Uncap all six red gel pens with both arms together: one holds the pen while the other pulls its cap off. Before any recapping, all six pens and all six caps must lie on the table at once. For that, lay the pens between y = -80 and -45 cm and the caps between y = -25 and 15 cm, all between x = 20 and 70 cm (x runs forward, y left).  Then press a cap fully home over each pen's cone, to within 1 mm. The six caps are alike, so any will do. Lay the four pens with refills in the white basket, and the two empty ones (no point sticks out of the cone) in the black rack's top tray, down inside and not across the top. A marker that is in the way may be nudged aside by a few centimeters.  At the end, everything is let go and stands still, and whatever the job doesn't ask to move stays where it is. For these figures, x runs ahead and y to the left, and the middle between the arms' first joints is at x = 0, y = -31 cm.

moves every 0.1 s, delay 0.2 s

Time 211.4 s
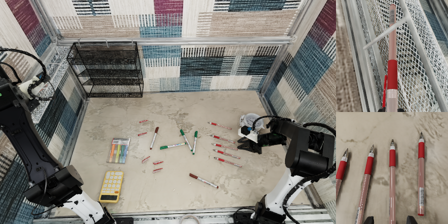C551 R585701366428567519526500597031 L370614364453566559564571470012

L501502499
L501502499
hold
hold
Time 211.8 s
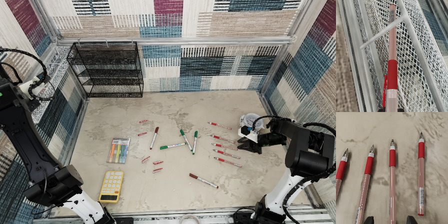C551 R585701366428567519526500597031 L370616364454568558565570470012

L501498500
L501498500
L501498500
L500498500
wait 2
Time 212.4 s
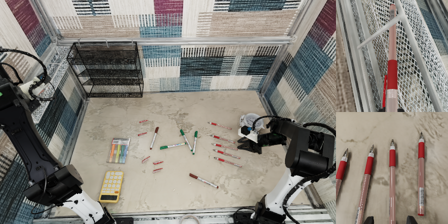C551 R585701366428567519526500597031 L370616364454568557565570469012

hold
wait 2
L500498500500500500514
L500497500500500500512
L500498500500500500510
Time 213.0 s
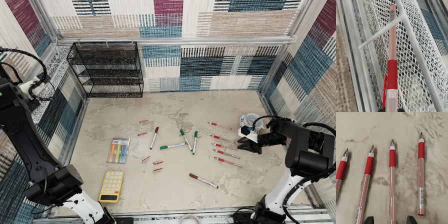C551 R585701366428567519526500597031 L370615364454567558564570470013

hold
L500503499
L500502499
L500502499
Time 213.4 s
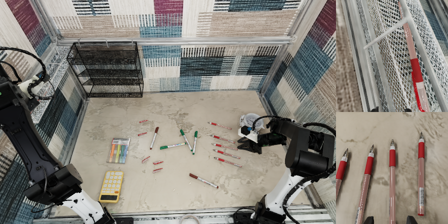C551 R585701366428567519526500597031 L370614364453567558564571470024

L500502500
hold
hold
hold
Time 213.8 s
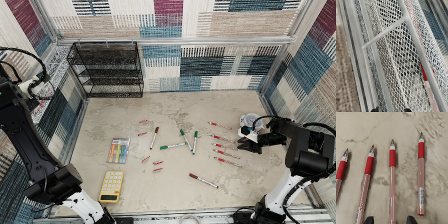C551 R585701366428567519526500597031 L370614364454567558564570470024

hold
hold
hold
L502494497504499500500
